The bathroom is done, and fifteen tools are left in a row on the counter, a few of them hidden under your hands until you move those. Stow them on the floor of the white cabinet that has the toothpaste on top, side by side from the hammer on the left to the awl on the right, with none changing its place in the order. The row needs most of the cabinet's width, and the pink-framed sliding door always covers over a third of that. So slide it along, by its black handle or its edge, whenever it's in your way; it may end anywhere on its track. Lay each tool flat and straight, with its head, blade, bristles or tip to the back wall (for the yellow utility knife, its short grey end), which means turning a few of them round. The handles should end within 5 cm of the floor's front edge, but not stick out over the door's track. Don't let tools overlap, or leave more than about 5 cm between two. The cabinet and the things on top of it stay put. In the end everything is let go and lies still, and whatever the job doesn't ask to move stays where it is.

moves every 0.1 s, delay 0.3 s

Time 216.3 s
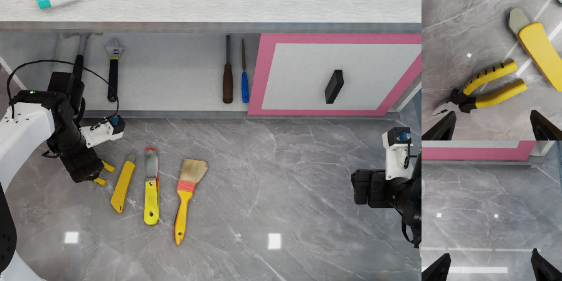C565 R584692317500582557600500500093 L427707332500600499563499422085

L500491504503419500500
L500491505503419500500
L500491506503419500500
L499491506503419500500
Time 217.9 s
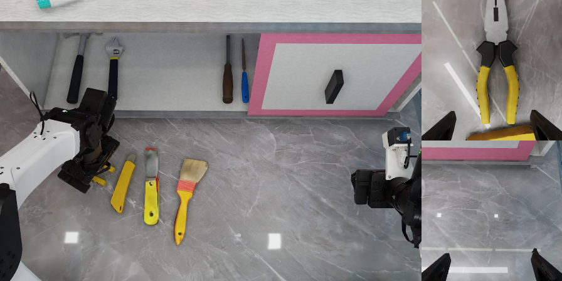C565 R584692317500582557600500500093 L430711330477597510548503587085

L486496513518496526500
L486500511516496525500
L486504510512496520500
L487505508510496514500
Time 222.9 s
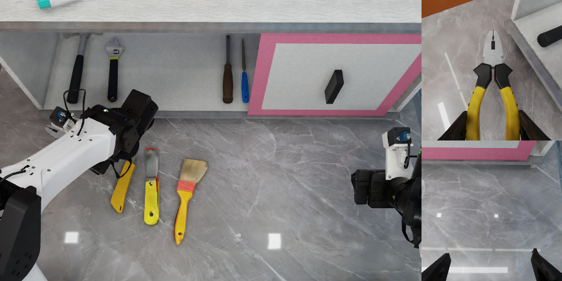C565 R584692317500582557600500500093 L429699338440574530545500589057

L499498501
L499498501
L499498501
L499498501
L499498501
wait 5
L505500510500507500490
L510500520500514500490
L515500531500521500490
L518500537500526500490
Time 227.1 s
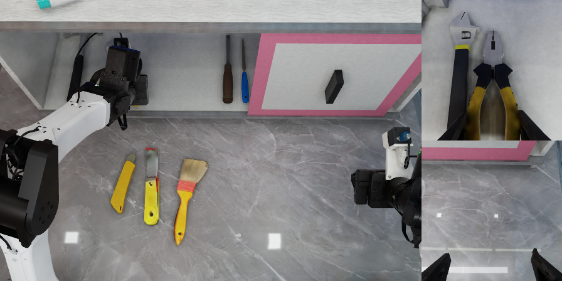C565 R584692317500582557600500500093 L448705382493577564600506504057

L512506511503505494490
L510503508502504495490
L508502505501503497490
L506501502
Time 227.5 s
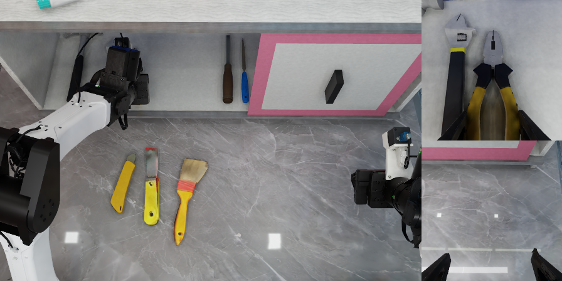C565 R584692317500582557600500500093 L449706384496576565600503503057

L504501500
L502501499
hold
hold
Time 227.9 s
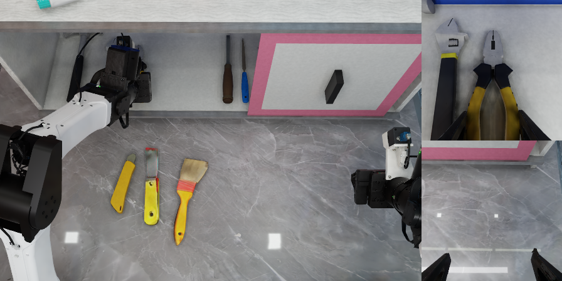C565 R584692317500582557600500500093 L451707386500574567600500500057

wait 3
L499501499499500500514
L499501499499500500514
L499501499500500500511
L500503497
L499504497
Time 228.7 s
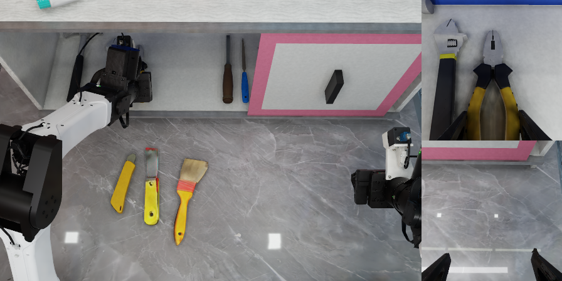C565 R584692317500582557600500500093 L451706386501574567600499500064

L499504497
L499492498501500500500
L499480498504500499500
L499465497507500498500
L500449494511500497500
L500447481511500497500
L500452470510500497500
L500467473507499498500
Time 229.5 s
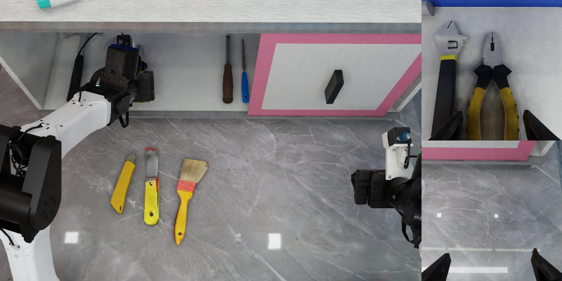C565 R584692317500582557600500500093 L451704385501573568600499500069

L500482469504499499500
L498490466503498499500
L495493471503497499500
L494490471503498499500
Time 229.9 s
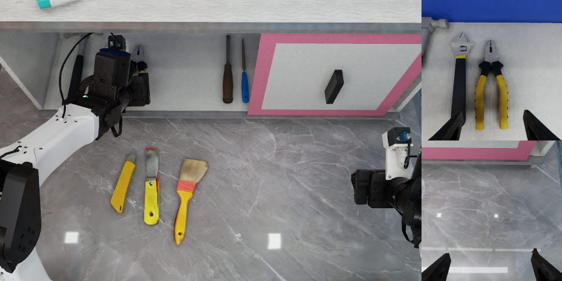C565 R584692317500582557600500500093 L452694377504569573600497497069

L494488472505499499500
L493493463503501499500
L494496459502503500500
L495497461502504500494
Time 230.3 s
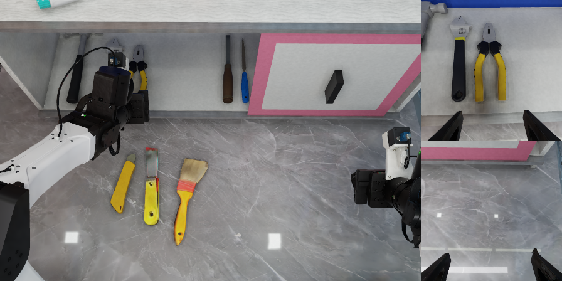C565 R584692317500582557600500500093 L451696367504571571600498496069

L497500462502505500494
L498503461501506499494
L498504461501506499500
L499504461501506499500
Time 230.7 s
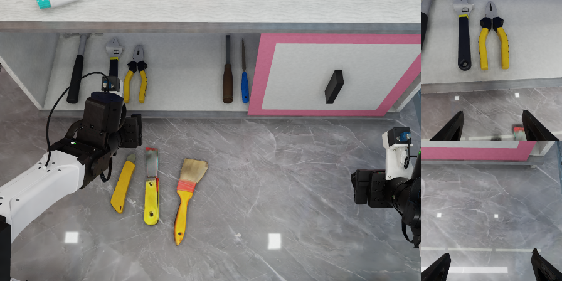C565 R584692317500582557600500500093 L448699352506572569600499493064

L500504461501507500500
L500505461501507500495
L499507461501507500495
L499511465500506500495
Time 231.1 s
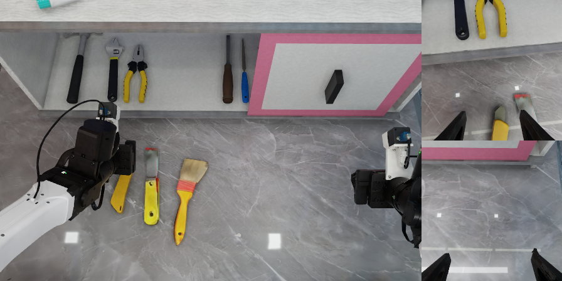C565 R584692317500582557600500500093 L447703340509574567599499488062

L500514470500506500500
L501509482500504499500
L501510488
L502509493503501498500
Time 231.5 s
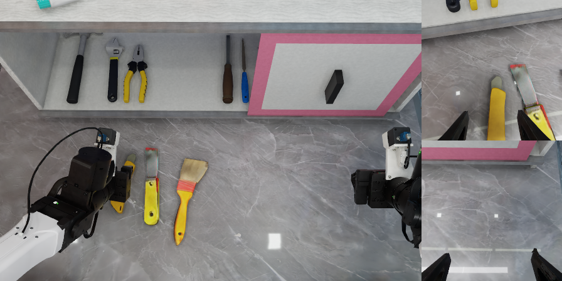C565 R584692317500582557600500500093 L447707328513575565598500481056

L502509493503501499500
L501510495
L500508499503499499500
L499509500503499499500
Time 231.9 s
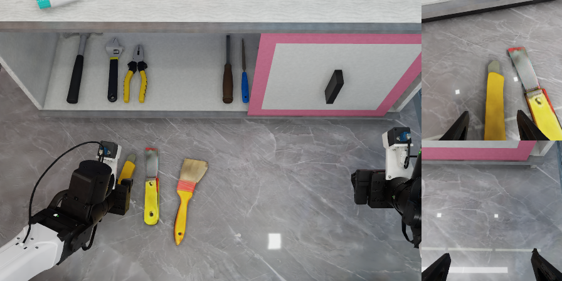C565 R584692317500582557600500500093 L447712322515576563597500478055

L499508500
L499506501502498499500
L498505502502498499500
L498506502
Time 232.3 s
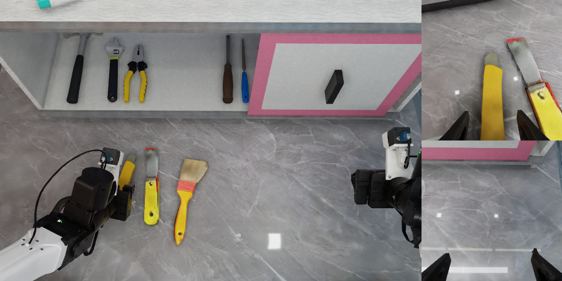C565 R584692317500582557600500500093 L447715321515576563597500477055

L497506501
L497503501
L498500501
L498499501
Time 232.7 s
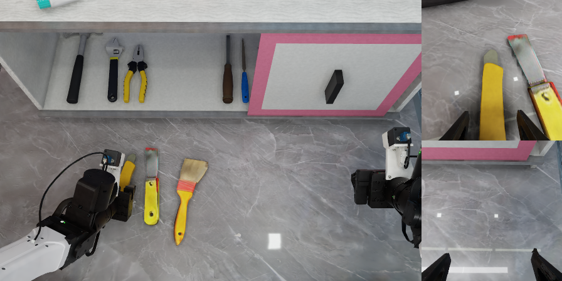C565 R584692317500582557600500500093 L447718322515576564597500477055

L497500500
L497500499
L497501498
L498500499
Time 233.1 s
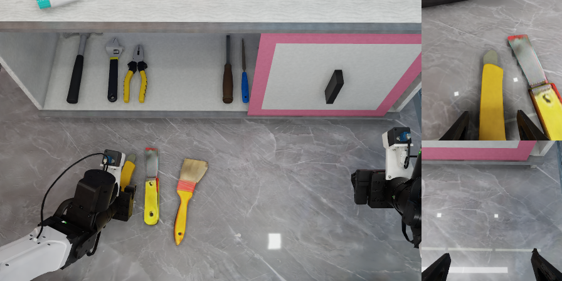C565 R584692317500582557600500500093 L447718322516575564597500477055

L498499500
L499498502
L499498502
L499498501
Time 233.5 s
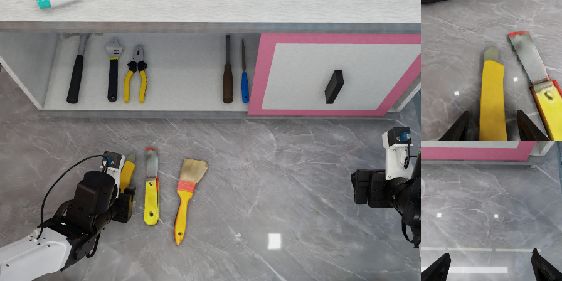C565 R584692317500582557600500500093 L447719321515575564597500477055

L499498501
hold
hold
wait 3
L500500500500501500460
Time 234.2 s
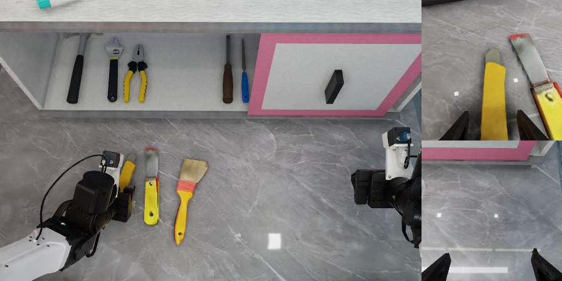C565 R584692317500582557600500500093 L446718322515574565598499478055

L500500500500501500460
L500500499500501500472
L501500499500501500482
L502500499500501500482
L502501499500501500482
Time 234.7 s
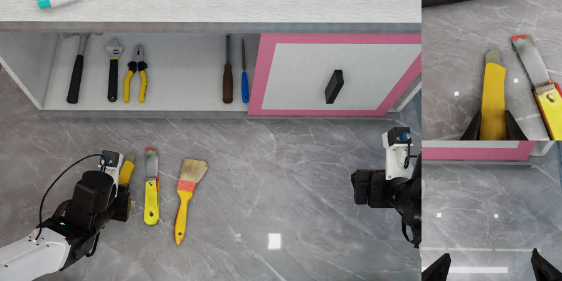C565 R584692317500582557600500500093 L446718322515574565598499479028

L501493499
L501485499
L502474501
L503467504
L505464509498501500490
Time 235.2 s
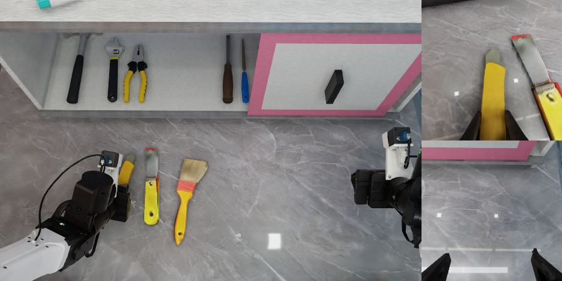C565 R584692317500582557600500500093 L446717321515574565598499479028

L505466510497501501490
L505471512496501502490
L505474513496501502490
L503483509497501501490
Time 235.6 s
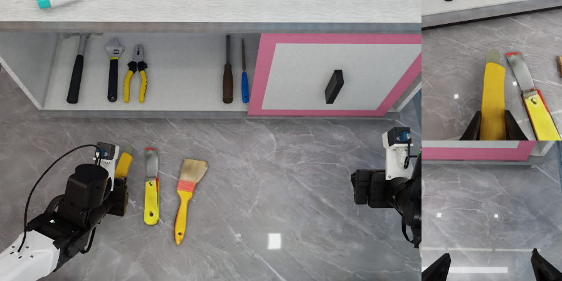C565 R584692317500582557600500500093 L447707324516572567598499479028

L502492505497501501490
L501501500497501501490
L501502500497502501490
L502499502
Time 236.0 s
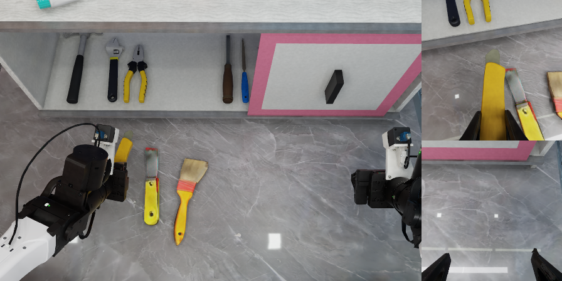C565 R584692317500582557600500500093 L448698328515573567598499479028

L503498503
L503497503
L503496503
L502497502
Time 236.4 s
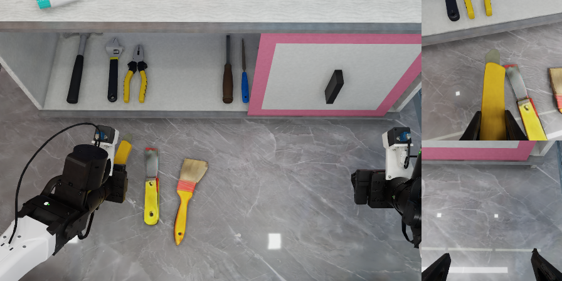C565 R584692317500582557600500500093 L448700327514575564598500478028

hold
hold
hold
L503500510500499500490
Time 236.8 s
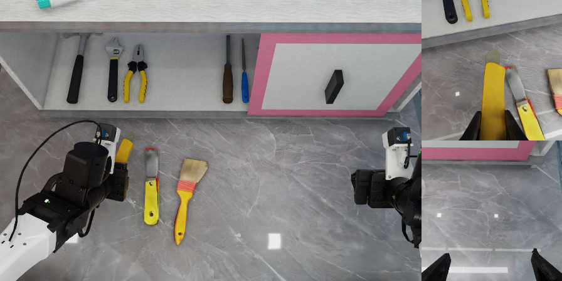C565 R584692317500582557600500500093 L448699327515575564597499478028

L506500521500498500490
L510499532501496500490
L512496539502495499490
L512493543504494499490
L511493545504494499490
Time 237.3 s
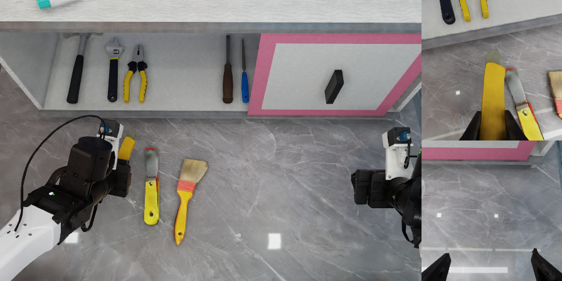C565 R584692317500582557600500500093 L450700330515577562597500478028

L510494544504493499490
L509495543504492499490
L508496542503492499490
L508496542503492499490
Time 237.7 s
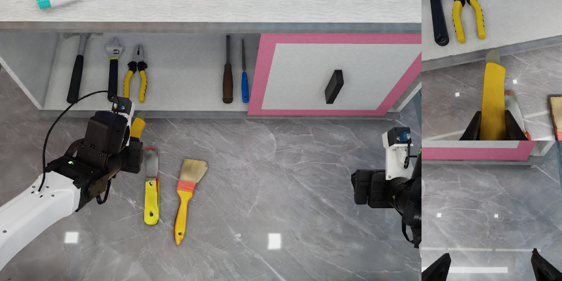C565 R584692317500582557600500500093 L455700343513577563598500479028

L508497542502492499490
L507499541502492500490
L506501539501491501490
L504503537500491501490
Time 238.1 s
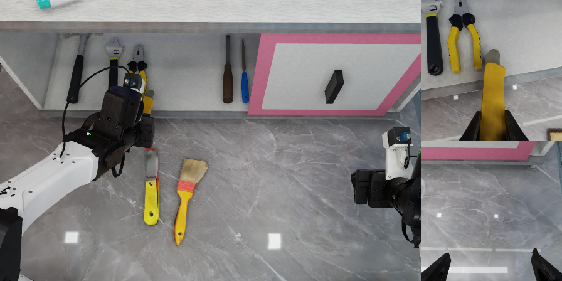C565 R584692317500582557600500500093 L459698357512575565599499483028

L504504535499491501490
L504504534499492501490
L503506531498492501490
L502509528498491501490
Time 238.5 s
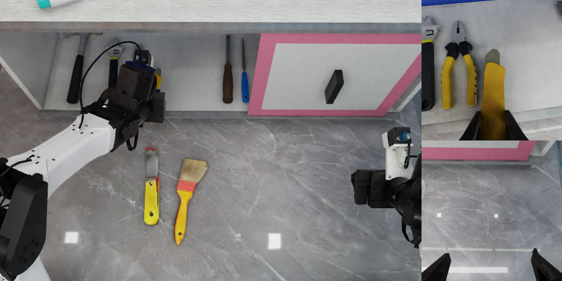C565 R584692317500582557600500500093 L464697371510574567599499487028

L498510516498492502490
L496515512498493502490
L496517509498495502490
L497515510498496502490
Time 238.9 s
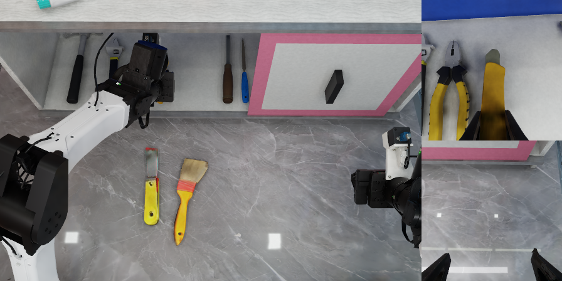C565 R584692317500582557600500500093 L468697382507573568600498491028

L496516508499496501490
L495515506499496501490
L495515505500496501490
L495513506500496501490
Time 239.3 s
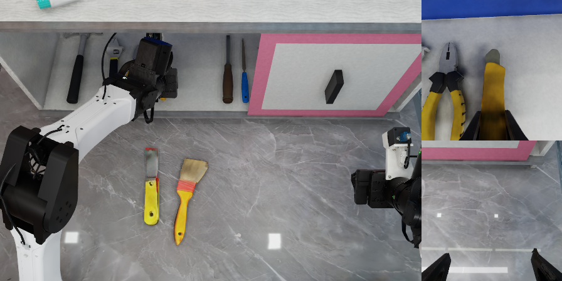C565 R584692317500582557600500500093 L469700386506574567600499493028

L496512506501496500490
L496510507502496500490
L496510507502496500490
L495510506502496500490
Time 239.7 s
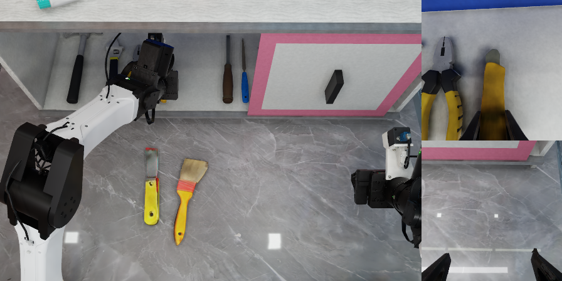C565 R584692317500582557600500500093 L468704386505576565600499493028

L495508505501496500490
L495506504501496500490
L495505503501496500490
L495504503501496500490
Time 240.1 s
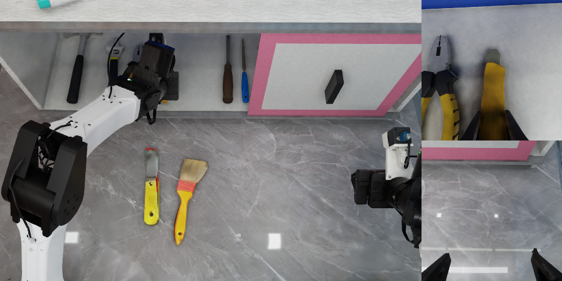C565 R584692317500582557600500500093 L469706387505575565600499493028

L495504503501496500490
L495505502501497501490
L496504502
L497503500
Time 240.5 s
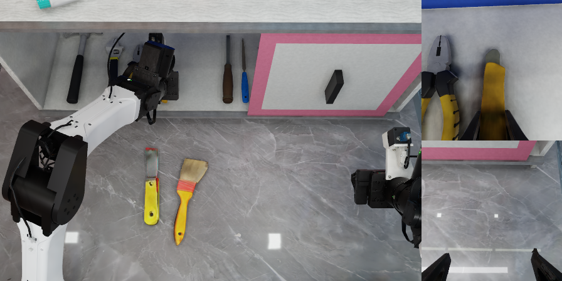C565 R584692317500582557600500500093 L468706387505575566600499494028

L498502499
L499502498
L499503498
L500503498
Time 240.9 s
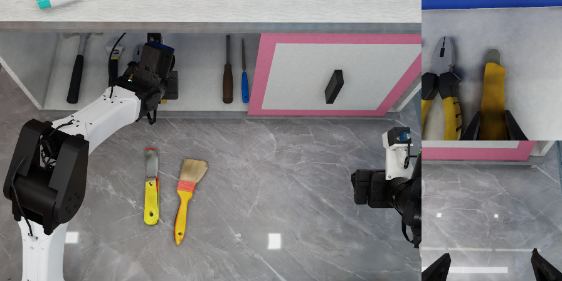C565 R584692317500582557600500500093 L468707388503574567600500496028

L500502498
L500502498
L500502498
L500502498
L500502498
L500502498
L500502498499500500521
L500502498499500500521
L500502498499500500517
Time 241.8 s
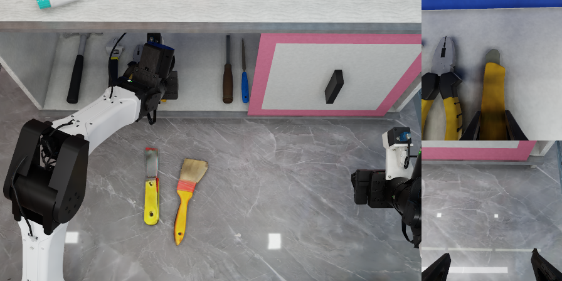C565 R584692317500582557600500500093 L467707388502574567600500497028

hold
hold
hold
L501489500502500499500
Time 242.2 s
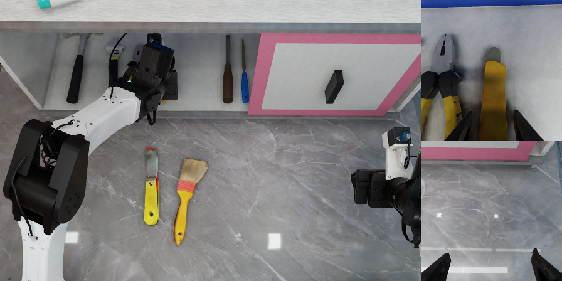C565 R584692317500582557600500500093 L467708388502575567600500497047

L501478501504500498500
L501463501507500497500
L502447501510500496500
L502442488511500495500
L502443475510500495500
L503456477508500496500
L504468474507500497500
L506477470506500498500
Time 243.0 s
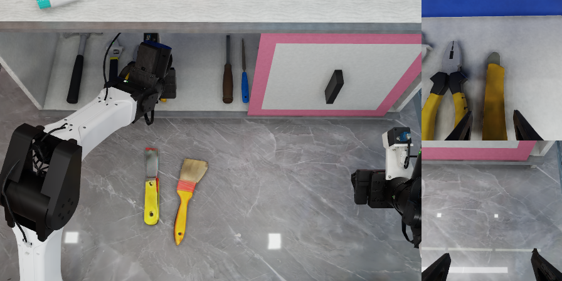C565 R584692317500582557600500500093 L466701385503572569600498497047

L503483474505500498500
L503480475506500498500
L503477475508500497500
L501481467506499497500
